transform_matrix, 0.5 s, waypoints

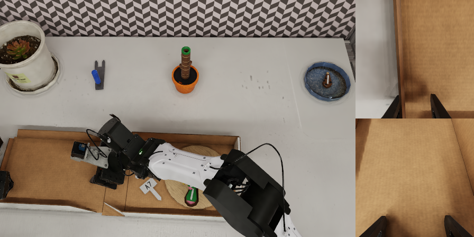R 282 215 16, 6 71 -71, 100 -8 0, 71. L 231 452 25, 25 1 -97, -5 -100 -3, 37. Camera -1 -5 851, 46 1 -89, 1 -100 0
right matrix: 0.059 0.997 0.056 0.282 0.703 -0.082 0.706 0.215 0.708 -0.002 -0.706 0.016; gripper: 0.071
left matrix: 0.968 -0.046 0.246 0.231 -0.051 -0.999 0.015 0.452 0.245 -0.027 -0.969 0.025; gripper: 0.037

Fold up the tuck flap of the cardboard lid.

right matrix: 0.051 0.998 0.041 0.280 0.718 -0.065 0.693 0.213 0.694 -0.005 -0.720 0.013; gripper: 0.070
left matrix: 0.967 -0.061 0.248 0.230 -0.058 -0.998 -0.019 0.448 0.249 0.004 -0.968 0.027; gripper: 0.036
